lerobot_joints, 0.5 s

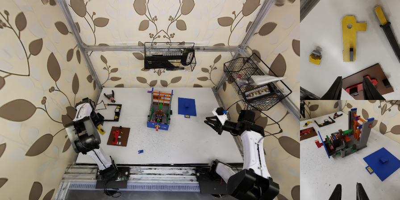R joints -26 60 53 -59 -62 -63, 245 -262 241, 57 70 -43, 78 -63 0, 20. L joints 25 101 75 -65 1 -26, 282 440 87, -1 -3 -100, 79 -61 1, 33. Camera -127 70 889, 63 1 -78, 1 -100 -1
{"right_j1.pos": -26.2, "right_j2.pos": 59.5, "right_j3.pos": 52.6, "right_j4.pos": -58.9, "right_j5.pos": -61.6, "right_j6.pos": -62.8, "right_grip.pos": 22, "left_j1.pos": 25.3, "left_j2.pos": 100.8, "left_j3.pos": 74.5, "left_j4.pos": -64.6, "left_j5.pos": 0.7, "left_j6.pos": -25.8, "left_grip.pos": 36}

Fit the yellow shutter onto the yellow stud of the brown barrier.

{"right_j1.pos": -26.2, "right_j2.pos": 59.5, "right_j3.pos": 52.6, "right_j4.pos": -58.9, "right_j5.pos": -61.6, "right_j6.pos": -62.8, "right_grip.pos": 23, "left_j1.pos": 25.7, "left_j2.pos": 101.9, "left_j3.pos": 72.9, "left_j4.pos": -60.9, "left_j5.pos": 0.2, "left_j6.pos": -25.9, "left_grip.pos": 35}
